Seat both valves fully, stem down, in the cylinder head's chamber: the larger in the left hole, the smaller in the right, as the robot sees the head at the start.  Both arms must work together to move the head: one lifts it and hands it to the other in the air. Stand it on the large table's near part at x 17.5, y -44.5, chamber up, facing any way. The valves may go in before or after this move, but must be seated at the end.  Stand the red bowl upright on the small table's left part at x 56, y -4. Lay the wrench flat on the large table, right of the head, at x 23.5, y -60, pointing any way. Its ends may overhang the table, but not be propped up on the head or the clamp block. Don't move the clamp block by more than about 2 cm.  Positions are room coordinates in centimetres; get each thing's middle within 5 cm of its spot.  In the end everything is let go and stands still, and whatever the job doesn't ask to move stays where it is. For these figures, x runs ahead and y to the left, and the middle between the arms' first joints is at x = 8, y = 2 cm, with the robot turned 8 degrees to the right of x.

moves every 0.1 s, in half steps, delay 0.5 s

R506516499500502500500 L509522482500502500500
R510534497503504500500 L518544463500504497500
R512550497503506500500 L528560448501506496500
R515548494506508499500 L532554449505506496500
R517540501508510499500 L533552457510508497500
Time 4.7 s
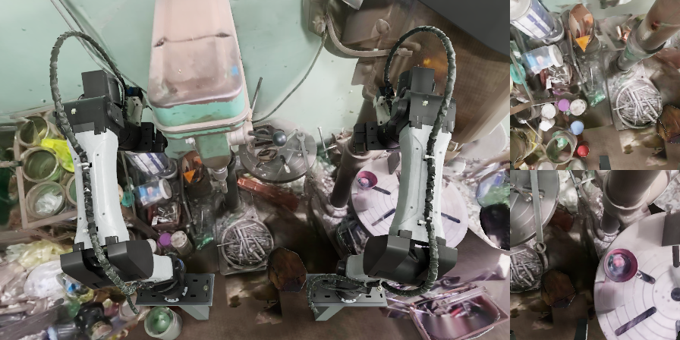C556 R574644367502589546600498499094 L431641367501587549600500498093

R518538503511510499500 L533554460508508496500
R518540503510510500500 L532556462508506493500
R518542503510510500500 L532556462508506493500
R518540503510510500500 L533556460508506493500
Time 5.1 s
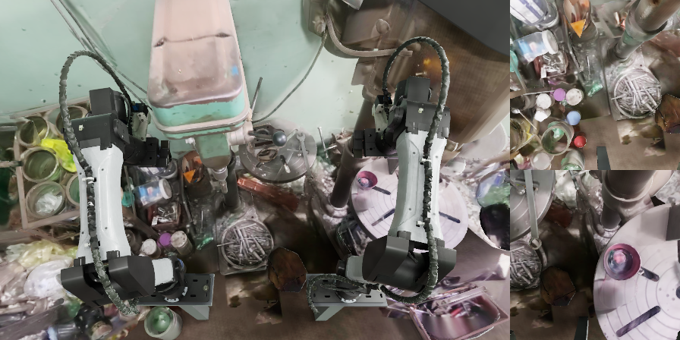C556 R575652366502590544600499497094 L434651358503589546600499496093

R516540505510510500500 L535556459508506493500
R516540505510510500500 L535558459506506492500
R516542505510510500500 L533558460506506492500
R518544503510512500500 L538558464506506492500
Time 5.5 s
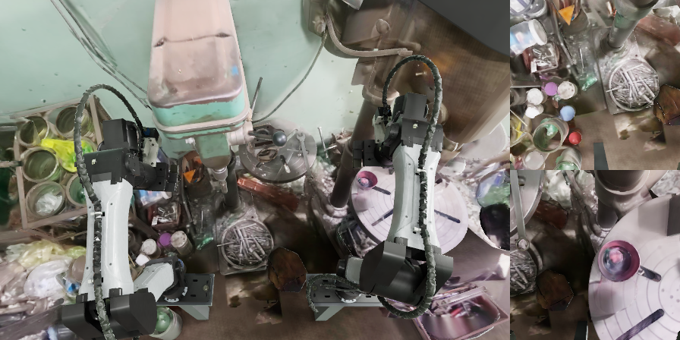C556 R578660365504589545600498494094 L439661349506588547600498492093

R518544503512512501500 L544560469507508491500
R519540505512510501500 L542556475509508492500
R519540505513510500500 L543554483512506491500
R517540508513510500500 L550552491515506491500
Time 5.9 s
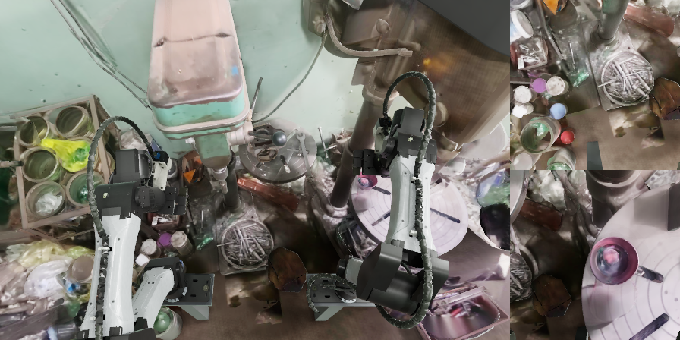C556 R580669364506588546599498490094 L444672341509587549599496488093

R512538507512508501500 L550548498515506491500
R509520507510506500500 L552544508516504489500
R507504508509504502500 L555540517520502488500
R501494508509504502500 L560538524524502486500
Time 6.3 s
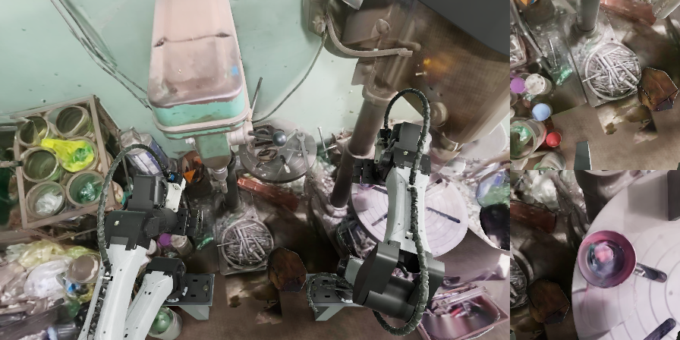C556 R583678363509588548599498484094 L453684333519585549597492476093

R499494504506502502500 L570530531528502484500
R499498502 L573520539532498482500
L569506541532496482500
L573494546535492481492
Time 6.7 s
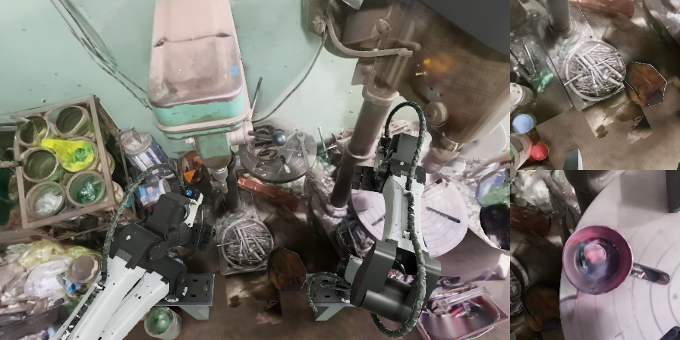C556 R584683363511587549598498482094 L462693331527583549593490465093

R496500499 L579482551540490481492
R496500499 L569478545536490483500
R497500498 L569464548540484481491
R497500498 L571446555546480477491
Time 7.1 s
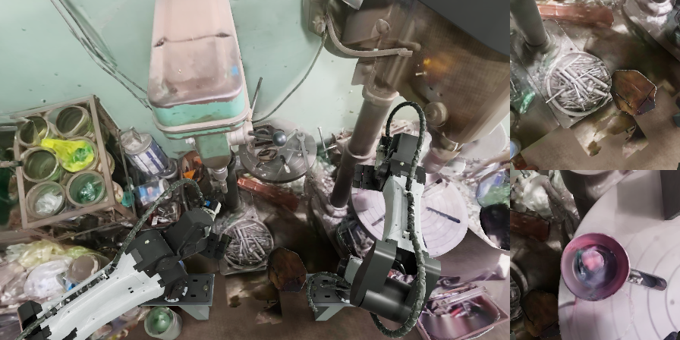C556 R585682364511586550598498481094 L473701332535577553589490455093

R497500498 L562448548542480479495
R496500499 L565442550543480477490
R496500499 L568430553546478477491
R497500498 L562430548541480476495
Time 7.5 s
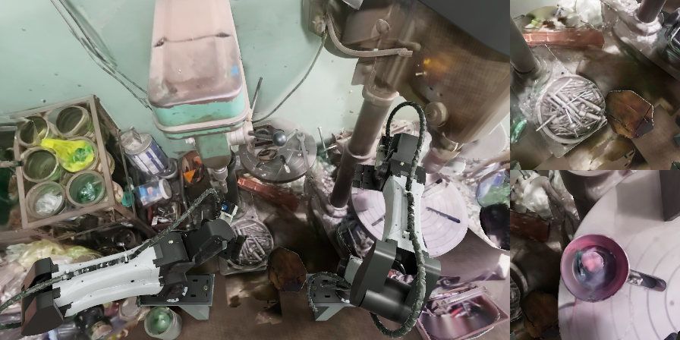C556 R585682364511586550598498481094 L483702336537569562588494454082

L570424547543480477490
L569418545544480476490
L568420543543482477495
L547434531533486480500
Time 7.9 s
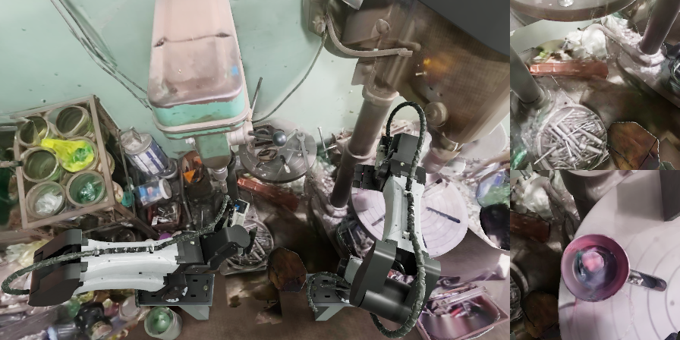C556 R585682364511586551598499481094 L492699341536556575590500457068

L536438528529488482491
L533444523527488485491
L534452521524490488495
L532456517521492489500
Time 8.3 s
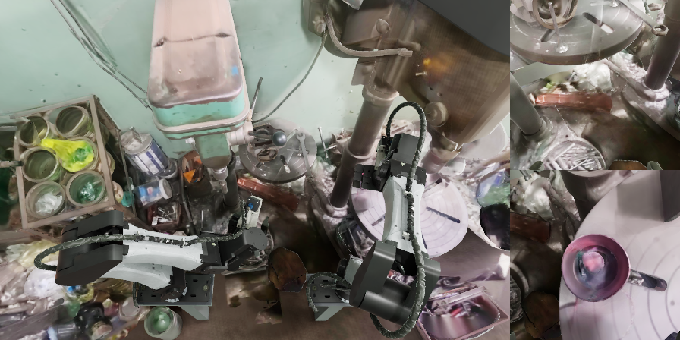C556 R585682364511585551598499481094 L502695346532542585593503463059

L525460514519492489500
L523462513516492489500
L521466512515492491500
L521468512513494493500
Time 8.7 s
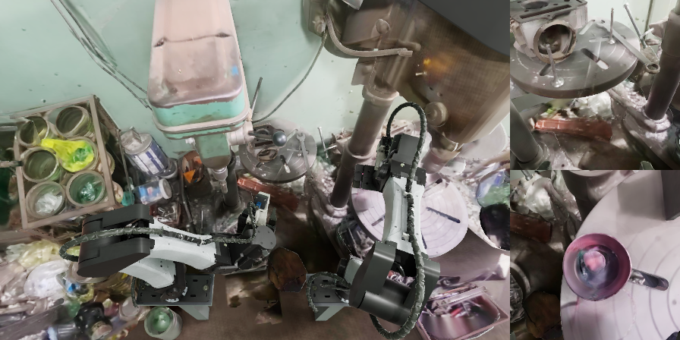C556 R585682364510585551598500481094 L507690349530531590594503467051

L520470510513494493500
L515474507511496496500
L509478505509496495500
L508480503506496495500
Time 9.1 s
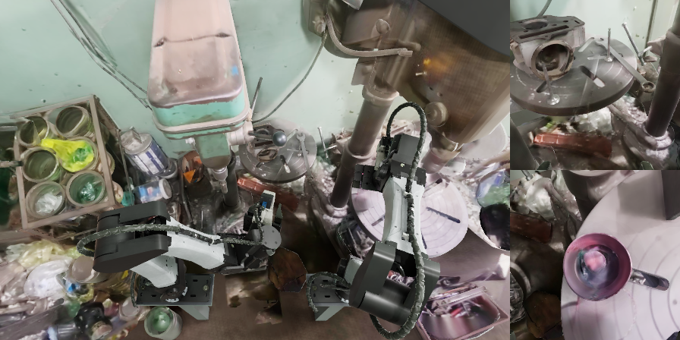C556 R584682364510585551598500481094 L510688351529524593595502470051

L506484502505496496500
L504488501
L504488501
L506488502
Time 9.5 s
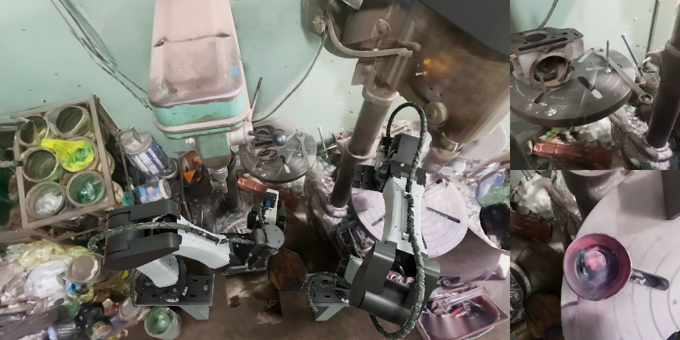C556 R584682364510585551598500481094 L512686352528520594596503471051

L506490502
L506490502
L506490502
L506488502
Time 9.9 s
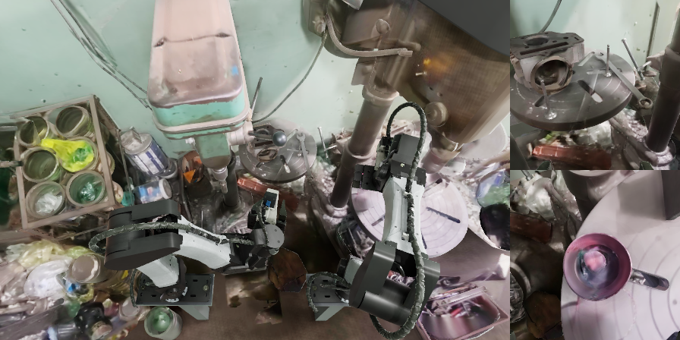C556 R584682364510585551598500481094 L512685352528519594596502471051

L504488501
L504490501
L503492500
L502492501
L503492500
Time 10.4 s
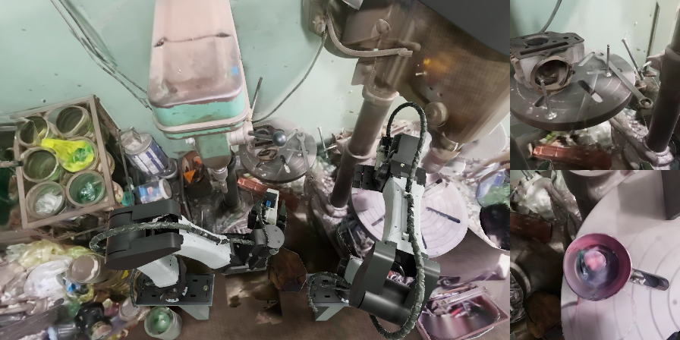C556 R584682364510585551598500481094 L512685352527519594596502472051

L504492501
L504492501
L502494501
L502494501
L502494501
L502494501
L502494501
L502494501
L502494501
R473500509503498515500 L495502516497494500500
R445500516507494531500 L490508533493486499500
R422500523509492545500 L484518546489482501500
R408500527510488553500 L477528553486478502500
R402502528510488556500 L474536550484480505500
R402504528510488556500 L477538546484482505500
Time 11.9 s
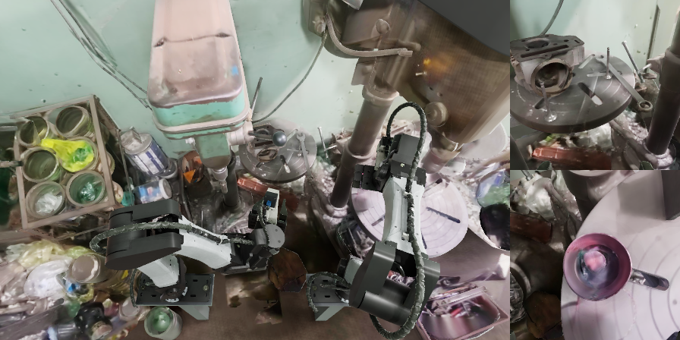C556 R584682364510585551598501481094 L512684352527518594596502472051

R426502524507490543500 L484532531485488503500
R434496523508492539500 L485530526488490503500
R443494524507492536500 L487528523488490503500
R443496522507492533500 L485526526488490503500
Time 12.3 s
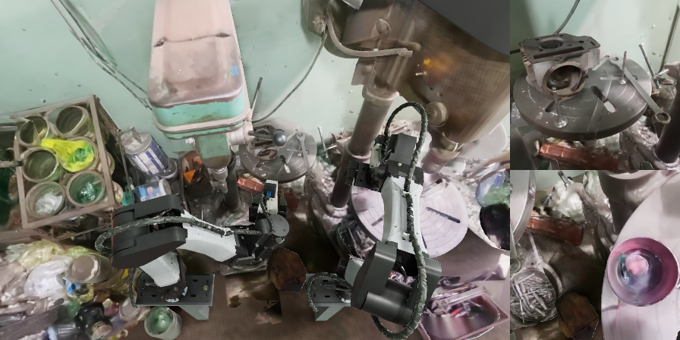C556 R574682367490583556596522485094 L510685360517522596599501483051

R450496519505492529500 L487522523489492501500
R457496517505492526500 L487520520489492501500
R462494516506494525500 L489522517490492503500
R466496514506494522500 L489522517490492503500
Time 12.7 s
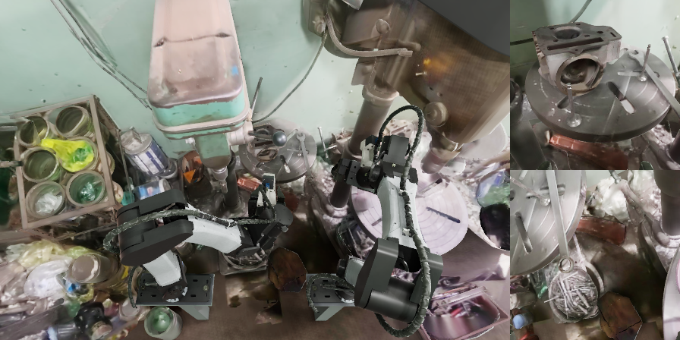C556 R564682369473577558591541489094 L508688364510527596599501490051

R467496513504492521500 L489520517492494501500
R469494514504492521500 L487520517492494501500
R469494514504492521500 L489518517492494501500
R474496510502494517500 L492516514492494501500
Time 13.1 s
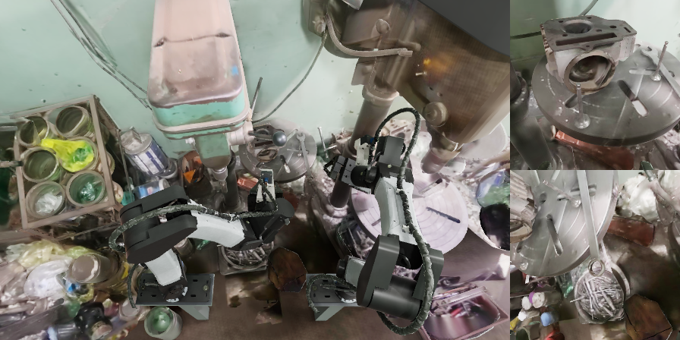C556 R559682371462571559585552492094 L507690368505530595600501494051

R478498508503494512500 L494514508493496502500
R485498506502494507500 L495512504494498501500
R486500505501494506500 L493512502
R488500503499494504500 L493512502
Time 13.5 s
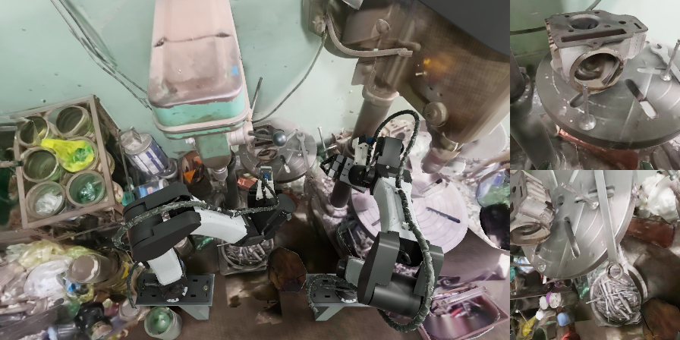C556 R556682373455567560580559494094 L505691370502532595600501497051

R489500504500496503500 L493512502
R489500504 L493512502
R489500504 L493512502
R490500503 L493510502
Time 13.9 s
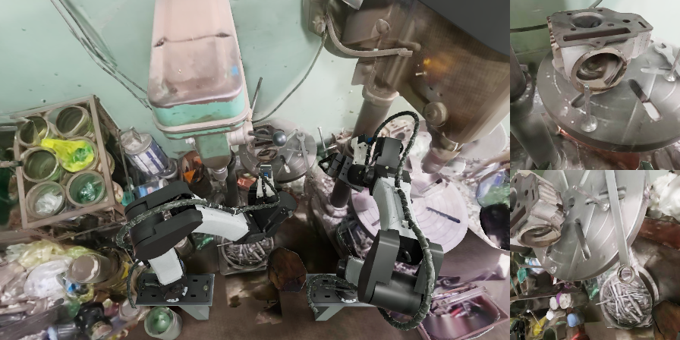C556 R555681373453565560578562495094 L506692371501533594600501498051

R490500503 L494508501
R490500503 L497504500
R490500503
R493502502
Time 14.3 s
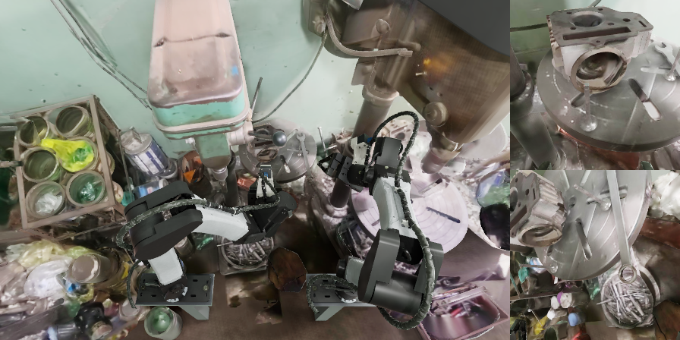C556 R554681373452564560578562495094 L505692371501534594600501499051

R493500502
R493502502
R493502502
R493502502
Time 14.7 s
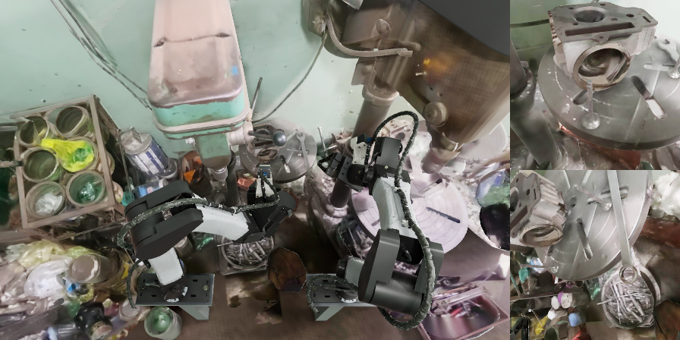C556 R554681374452564560578562495094 L505693371501535594600501499051

R493502502
R494502501
R494502501
R497502500
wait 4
L498510526
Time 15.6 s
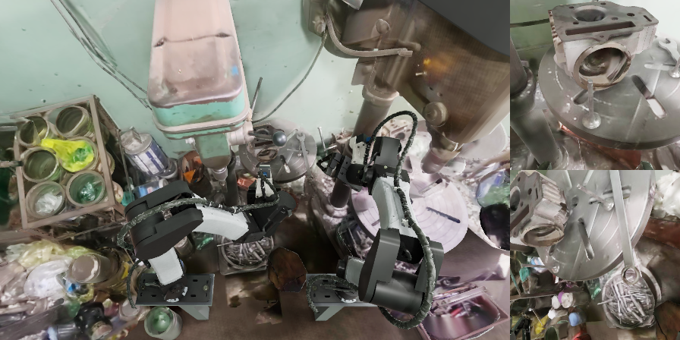C556 R554681374452564560578563496094 L505693371501535594600501499051

L496518550
L496524573
L507516579
L521502574506508495500
L525494570508508493500
L524492557508508493500
L522490547508508493500
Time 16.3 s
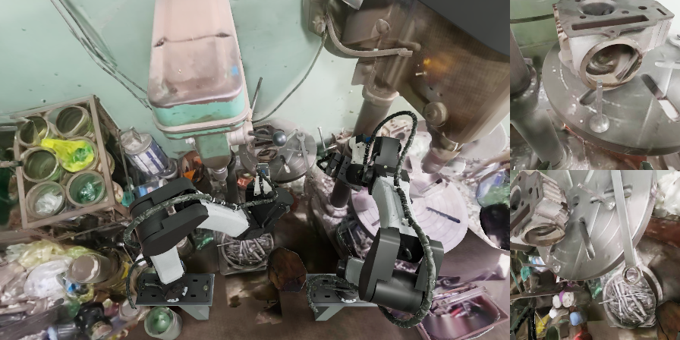C556 R553681374451564559578563496094 L501698377497537593600504502051

L521490539506508495500
L520490533506506495500
L519488525505504496460
L516486515505504496460
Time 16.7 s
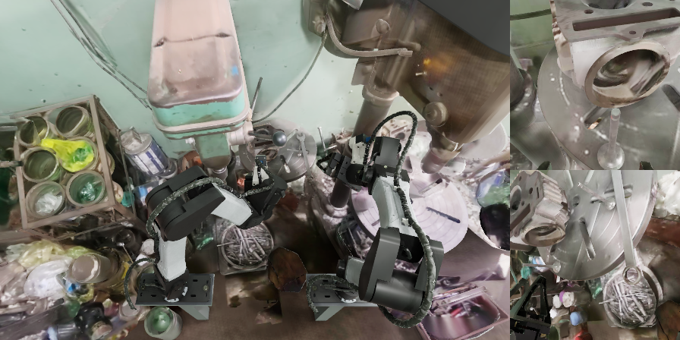C556 R553681374451564559578563496094 L501702388497538593600504502051

L514486508505504496467
L511486506505504496488
L509488507506502499500
L508488506506502499500
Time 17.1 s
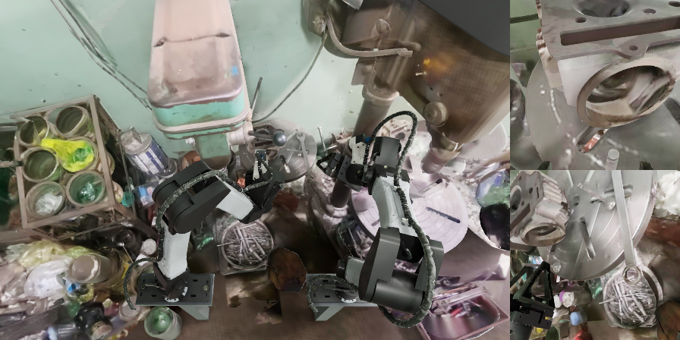C556 R553681374451564559578563496094 L502703392498537593600503501033

L508486506507502498500
L510458500505502486497
L509432495504504475497
L513418493503504464497
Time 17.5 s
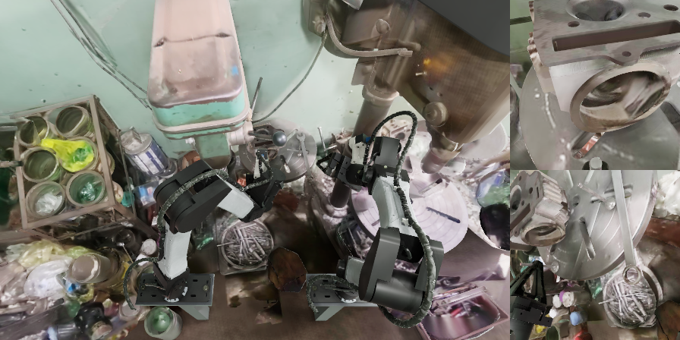C556 R553681374451564559578563496094 L503703393499537593600502500004

L516412492503504457497
L522444494500504452497
L527474498496506449497
L533486500494506445497
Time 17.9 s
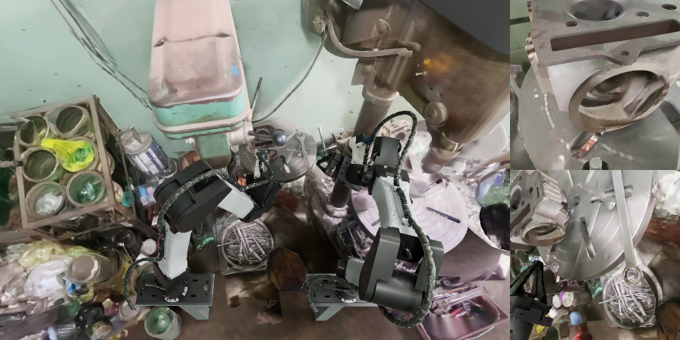C556 R553681374451564559578563496094 L503702392500538593600501499004

L536482503497506442497
L540478503499506439497
L544476506501506437497
L542478507499506436497
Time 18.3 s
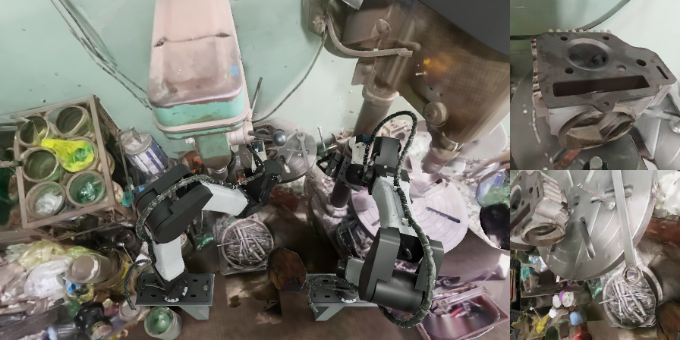C556 R553681374451564559578563496094 L506692392510536593598479498004

L541480506499506436497
R497490508502496517490 L539476505499506436497
R493482512506492532490 L540470503502506436497
R491472518509488545483 L537464501502506436497
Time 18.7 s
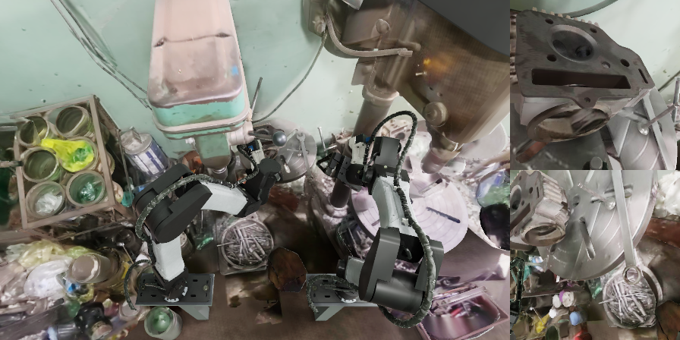C556 R553681374451564559578563496094 L510691392520536591589455498004

R492460524512488550489 L535462497501506437497
R486450525515486552484 L532456497501506437497
R486442527518486555489 L531454496501506437497
R489436527517486556484 L531454496501506437497
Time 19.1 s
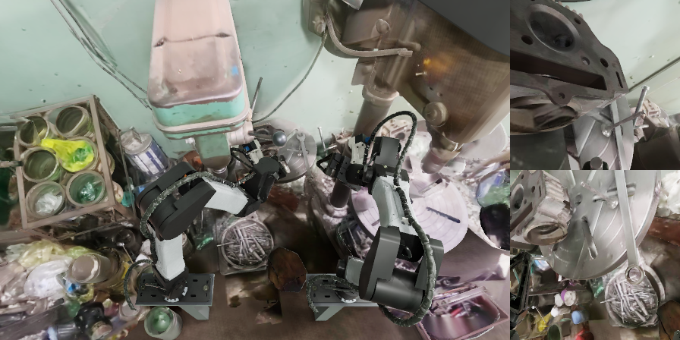C556 R552682374446561558574567497084 L515690393531531590573432499004

R491436528517488556489 L529454495499506436497
R492438527516488558484 L531454493500506434497
R493440522516486558489 L529452492502508436497
R497454513510490543494 L530452490502508438497
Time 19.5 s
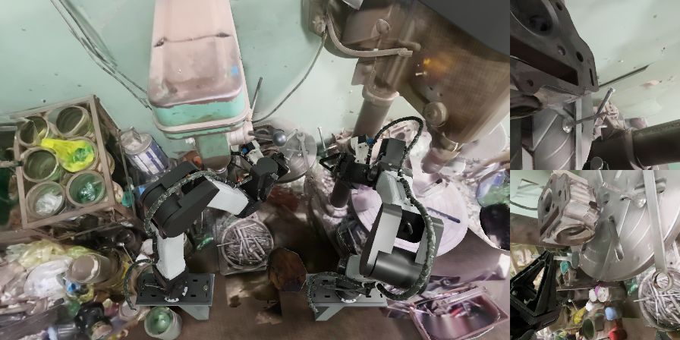C556 R551680377430545556556583503064 L520687393539523589552414500004

R503460510509492525500 L527452491503508444497
R505462506510496510500 L526452490502506451497
R506472505506498505500 L520458490505506464497
R508484503 L523458490506506466497
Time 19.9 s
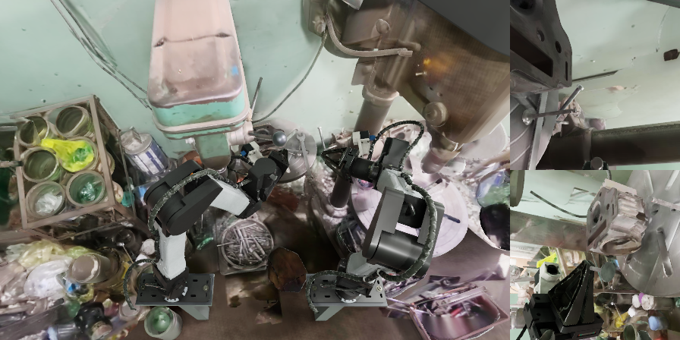C556 R549675381419520554531595510043 L523683394544514589526404502004

R508488503 L523458490506506466497
R508490503 L526458490505508464497
R508492503 L526456490507506465497
R508492503 L525456491508506471497
